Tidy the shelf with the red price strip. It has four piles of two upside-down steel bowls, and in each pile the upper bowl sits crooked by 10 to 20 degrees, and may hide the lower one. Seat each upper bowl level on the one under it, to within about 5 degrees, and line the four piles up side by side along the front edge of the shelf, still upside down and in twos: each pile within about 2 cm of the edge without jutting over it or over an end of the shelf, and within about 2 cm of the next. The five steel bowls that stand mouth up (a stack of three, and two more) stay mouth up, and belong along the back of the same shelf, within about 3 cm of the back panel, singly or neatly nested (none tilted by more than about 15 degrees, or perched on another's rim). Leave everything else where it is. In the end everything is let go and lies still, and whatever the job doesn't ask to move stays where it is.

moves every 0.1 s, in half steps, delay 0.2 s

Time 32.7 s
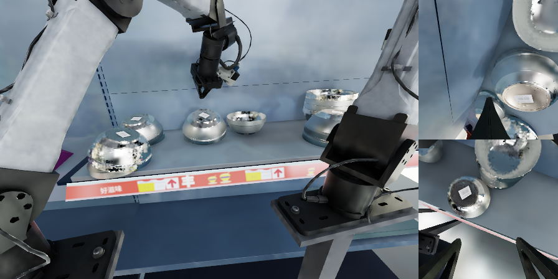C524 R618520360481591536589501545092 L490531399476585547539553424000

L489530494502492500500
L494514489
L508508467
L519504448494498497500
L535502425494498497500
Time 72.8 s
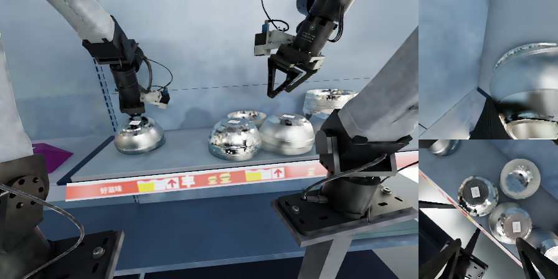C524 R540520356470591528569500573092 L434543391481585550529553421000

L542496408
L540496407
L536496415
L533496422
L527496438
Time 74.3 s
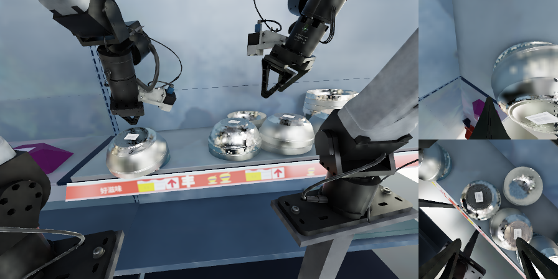C524 R534520358466590528561498579092 L444536362480587544530548418000

R325552489490422523500 L487462459487534409540
R326550485492420523500 L501472468490540399540
R325540489496418524500 L506486477495544396540
R327538493502416527500 L510506489505540412540
R328546496501414529500 L508516503517534432524
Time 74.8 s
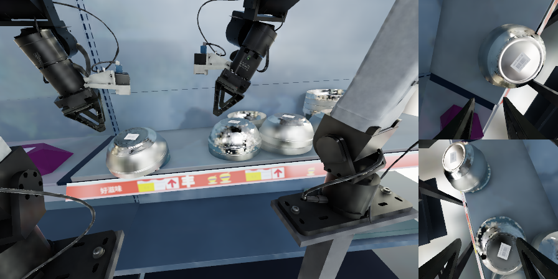C524 R500531360449586503515506599092 L430535349526594522546508412057

R362550491500434522500 L508512512525526460509
R392546488501456518500 L504510515526518480500
R438520486502476514500 L506496515522512489500
R465502488500486510500 L509494510513508492500
R482496489499492508500 L511492506510504491500
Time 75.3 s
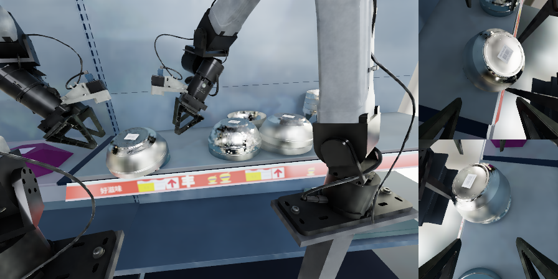C524 R471542362443580480473505596092 L429542346559579516534494406090

R483496491499492506500 L509492506507504493500
R486500489499492506500 L509492506507502493500
R486500489499492506500 L507492505507502495500
R489502490497494504500 L505494505505502495500
R493502493 L504496503
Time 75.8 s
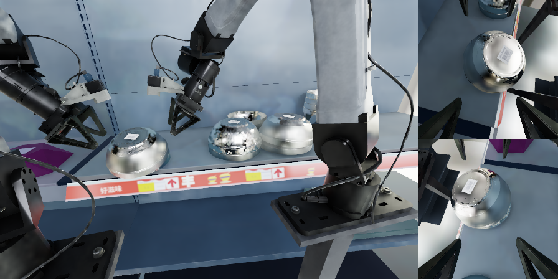C524 R470541362442579480471504596092 L429542347560578517533495406090

R496500497 L502498502
hold
hold
hold
hold
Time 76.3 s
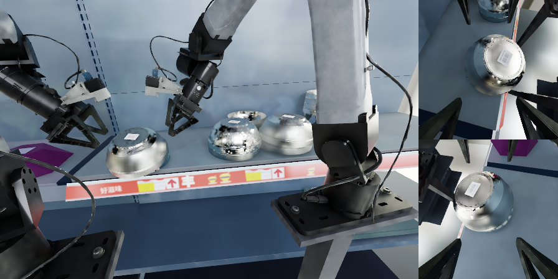C524 R469542361441578477469504595092 L430542347562576518532497405090

R501500492 L499498494
R503500484 L500498486
R504500478 L502498478
R509502473 L503498472
R506518475512504502500 L507516481515502507500
R503528480525504508500 L510534489528502513500
R505538483531506507500 L515546494534500514500
R511548486532506503500 L519548493535500512500
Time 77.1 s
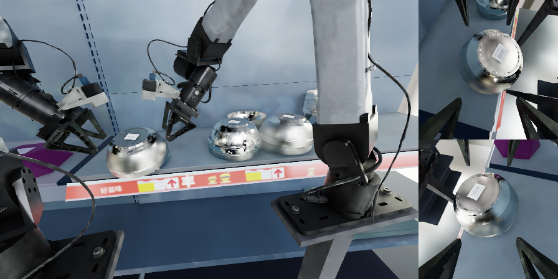C524 R466545358437576481466495594092 L430546345560577523532504405090

R514544490526508500500 L519536493527500507500
R517536493523508498500 L517526493522500504500
R518520499515510496500 L511508498514500502500
R520512503509510493500 L507498497508500501500
R517502505505510495500 L502494500
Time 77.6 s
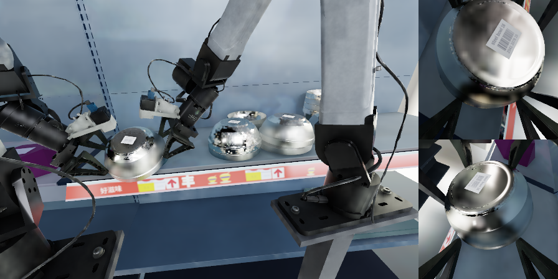C524 R464552355433573493466478591092 L432555344555575537532522408090

R513498504505508497500 L502494500
R514496502503508496500 L502494500
R514496502503508496500 L502494500
R510496502502506498500 L502494500
R506498501 L502496500
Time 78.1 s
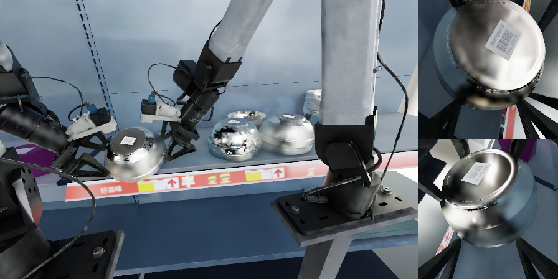C524 R466553355434575496468476592092 L433556344555574538532524408090

hold
hold
hold
hold
hold
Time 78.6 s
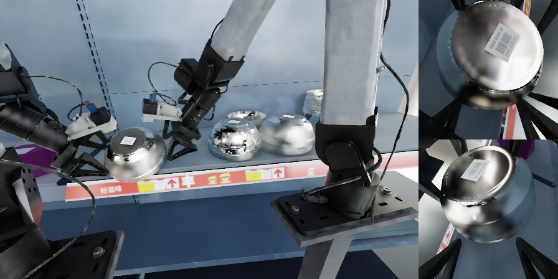C524 R467553356435576498470476592092 L433555344555574539531525408090

hold
R499496496512498504500 L498500500510498504500
R497492493521496508500 L496500497521496508500
R497492491529496509500 L497498495527496509500
R499494494531496507500 L495500495529496509500
R505502497522498502500 L494504499519498507500
R504504501512498498500 L496506501509500506500
R503504505507500497500 L495506503
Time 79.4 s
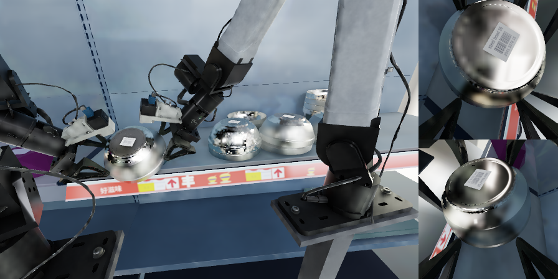C524 R465550354429570508470460587092 L433554343550569552533540415091

R501502504 L493508503
L491508503
L493508503
L493508503
L493508503
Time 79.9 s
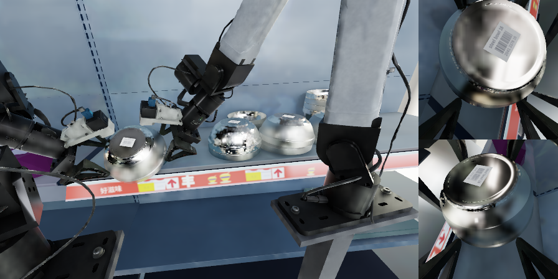C524 R466551354429570510470458586092 L433554343550568554534542416091

R503498496506498501500 L494504499499500504500
R505496495512498504500 L497502495500500500500
R506494491513500504500 L497502495504502503500
R504496490513500504500 L499502496505502505500
R501498492512502502500 L503500496507504507500
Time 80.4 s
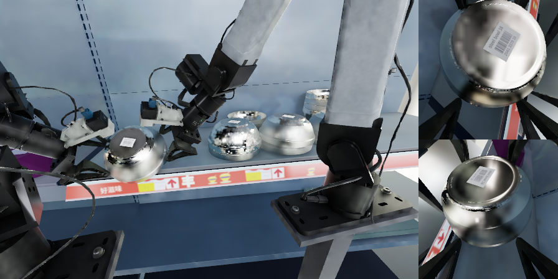C524 R466550353428568513470453583092 L433554343550568554533543416091

R501500494510502502500 L504500499509504508500
R500500498506502501500 L504500501505502505500
L502502500
hold
hold
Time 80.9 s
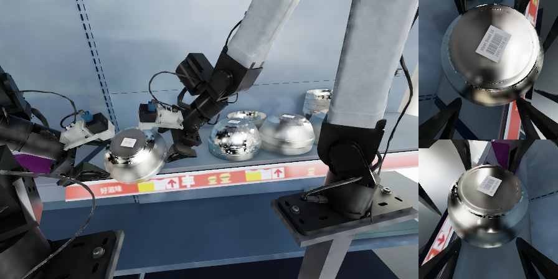C524 R466549352426565517471446579092 L433553342548567557531548418091

hold
R506504503494502497500 L498502498
R510508504490502496500 L495502495
R507506505492502497500 L498506498
R501500504494500499500 L502510500
R497498506 L504510503
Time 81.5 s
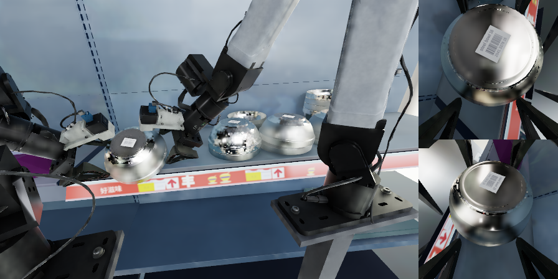C524 R467550351427567517470447580092 L433553342548567557530549418091

R493496507 L504508503
R489496506 L506506503
R485496506 L510504500494498497500
R472486495495494507500 L526494500498502489500
R460476487494490513500 L538482502503506480500
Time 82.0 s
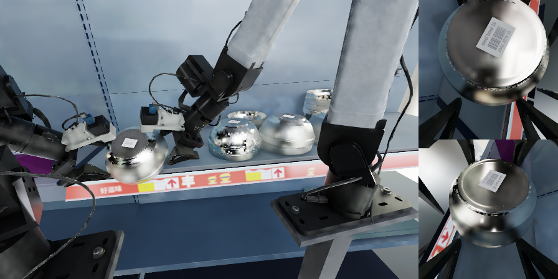C524 R467551351428568516470448580092 L433554343547567558529551419091

R457474479491484515500 L542476503508508477500
R455474468489480514500 L546468504511510473500
R450460484482484513500 L540456517503510470500
R444446497473486514500 L534442530495512467500
R443444501465488512500 L530436537488514465500
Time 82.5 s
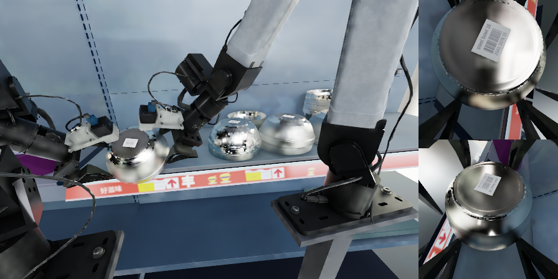C524 R467550352428567517470448580092 L435555342548567556528549418091

R446448497461488514500 L533442536484512465500
R449456489458486511500 L538452529481510466500
R451458488455486513500 L538454529479508466500
R449462488453486512500 L538456529477506466500
R449464488453486514500 L537460531477506466500
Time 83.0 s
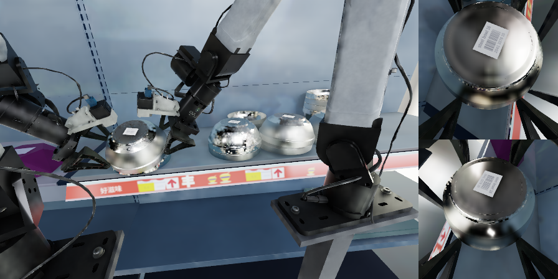C524 R466547356433574508470464588092 L434550346554573543529532410091

R449466488453486514500 L537464531475504467500
R449466488453486514500 L537468533475502467500
R447466487455486517500 L537470533475500467500
R447466487455486517500 L537470533477498468500
R448464481464486520500 L538470529487498471500
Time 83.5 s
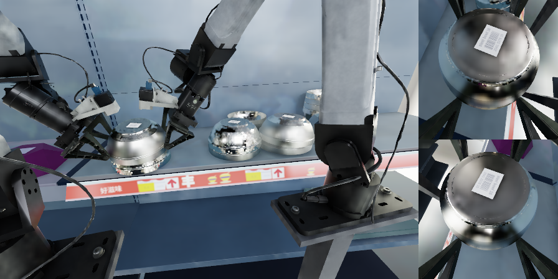C524 R465548359439578490471489595092 L434549349560577523529506404091

R449462479474486524500 L538470525496496473500
R449460475480488525500 L539470521500496474500
R450460473480488525500 L539470519502496474500
R450460473482488525500 L539470519502498474500
R452460474480488525500 L539470519502498474500
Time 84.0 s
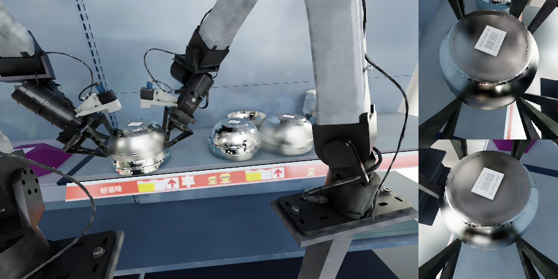C524 R465548360440579484470497595092 L434549350561577518529499404091

R452460474480488525500 L539470519502498474500
R452460474482488525500 L539470521502496474500
R452460474482488525500 L539470521502496474500
R449468475480488525500 L539480523500496474500
R449476475476488524500 L536488524500496474500
R447482477476488524500 L539496523498496473500
R446482481478488525500 L539500521496496473500
R452486474478488523500 L545500512496496473500
R459490469478488523500 L548502504495496471500
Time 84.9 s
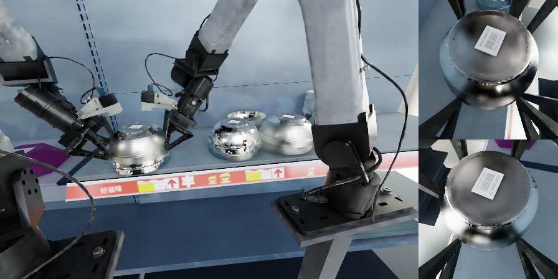C524 R465551360441578482470500596092 L433551350562577516529497404091

R474502475482494513500 L533504497493496481500
R491516482483500503500 L517510493489496490500
R506514487486500502500 L506508489499496496500
R519516493486502498500 L494508487506496501500
R560478502487530496500 L497504479506486501500
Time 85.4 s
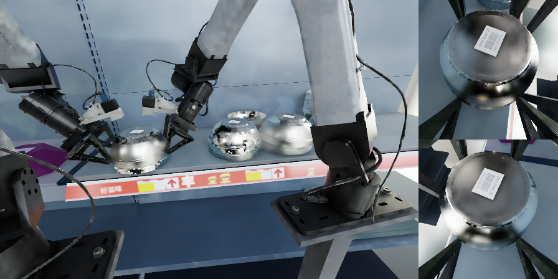C524 R465553360441578480470502596092 L433554350562577515529495405091

R598438510487556494500 L502496476502474500500
R619396526489578492500 L520492489498478498500
R617376540493588493500 L536490504495484495500
R622390536491594490500 L552494517495490495500
R628404536488596488500 L565492521495492495500
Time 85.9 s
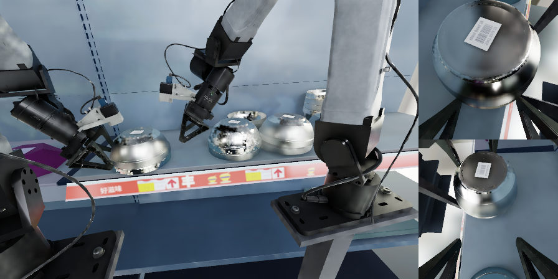C524 R480543360440580493495506600092 L435556347559578523537500407091

R632406536488598488500 L569492522493492493500
R629400542490598488500 L567492521491492492500
R626386549496596489500 L567494521491490492500
R625378551500596490500 L567494521491492494500
R630380548502596490500 L560494516491490494500
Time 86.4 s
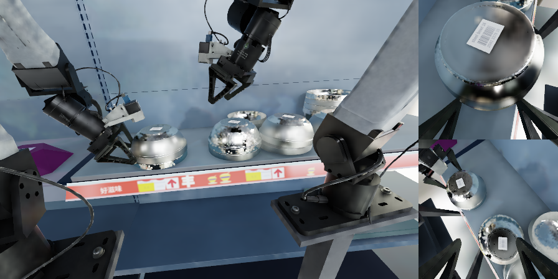C524 R507521364452585521553509584092 L447556353558577524537501407091

R632382546502598490500 L552494515490490496500
R634382545502590490500 L539496511490490496500
R635382543501582492500 L531498509492492499500
R613408539499556494500 L517498507494494499500
R590432533499532496500 L508500503494494501500
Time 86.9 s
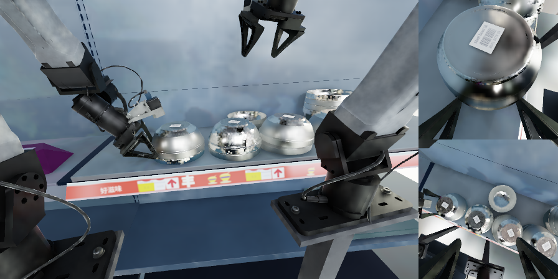C524 R533496369478588542591503541092 L459555357560576524538499408091

R551464523498512498500 L500500502496496501500
R524484516
R507496509
R505498507
R505498509
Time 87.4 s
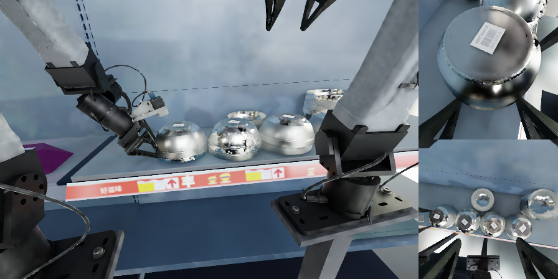C524 R546485373489588546597500523092 L460555357560576524540497408091

R503498509
R501498506
hold
hold
L499496504
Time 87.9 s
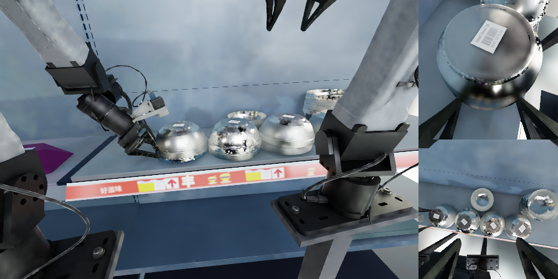C524 R547485374489589545597501523092 L460555357560577524541497409091

L501496504
L501498504
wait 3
L488492496
L477486490
L466466486
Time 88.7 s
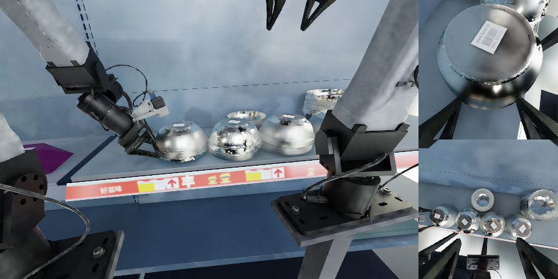C524 R547485374488589545597501523092 L460555357559577523541496409091

L457444489506500499500
L440402496510472504500
L423374497509442508500
L412356495504416511500
L404358494496402512500
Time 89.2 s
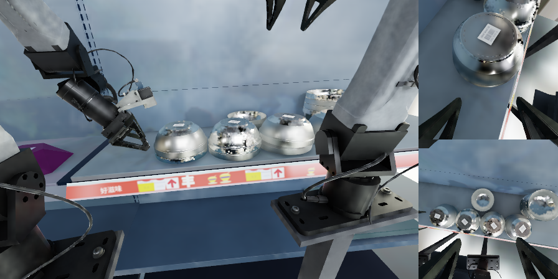C524 R547485374488589545597501523092 L453545353557578525548493412091

L400368489488394508500
L396374489487390508500
L391374488486388510500
L389372486486386510500
L385372483488386510500
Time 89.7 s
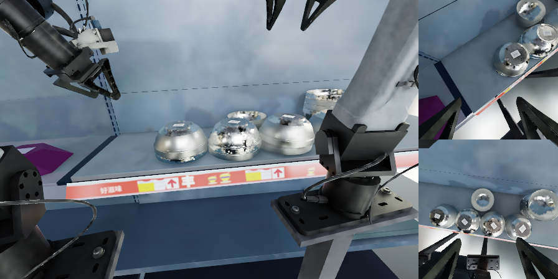C524 R547485374488589545597501523092 L436514351528582549589497454091

L381372482490386512500
L395400487492418509500
L409424489495448507500
L439464490497474506500
L466488496497488506500
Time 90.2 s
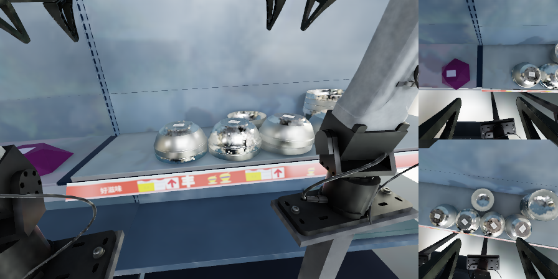C524 R547485374488589545597501523092 L419486348493586550599501513091

L483502495497494504500
L485504495497494504500
L487504496497496504500
L487506496497496504500
L488504496
L492504499
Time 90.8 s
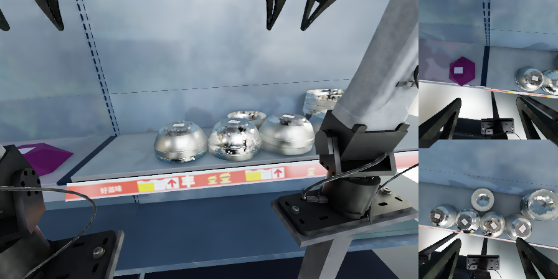C524 R547485374488589545597501523092 L414483348489586549598502519091

L496504499
L498504500
L498504500
L500504500
L500504500
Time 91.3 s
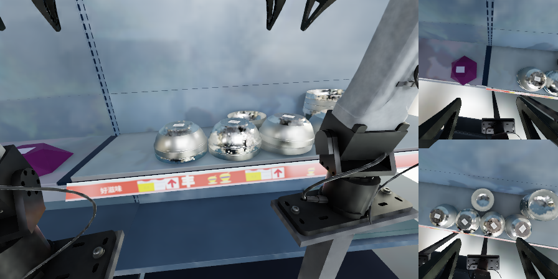C524 R547485374488589545597501523092 L413483347487586549598503521091

L502504500
L502504500
L500504500
L500504500
hold
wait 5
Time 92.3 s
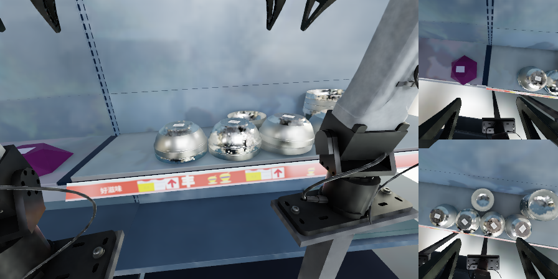C524 R547485374488589545597501523092 L413483347487587548598503521091

hold
hold
hold
hold
hold
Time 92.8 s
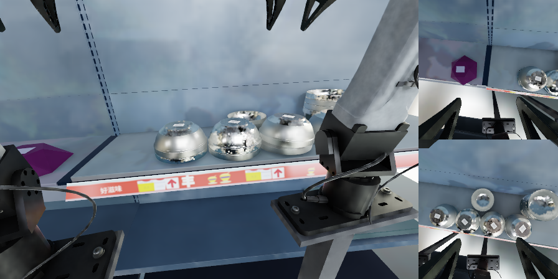C524 R547485374488589545597501523092 L413483347487587548598503521091

hold
hold
hold
hold
hold
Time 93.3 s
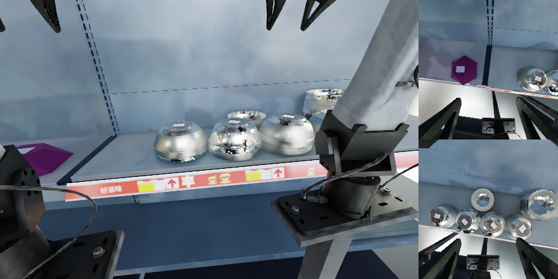C524 R547485374488589545597501523092 L413483347487587548598503521091

done
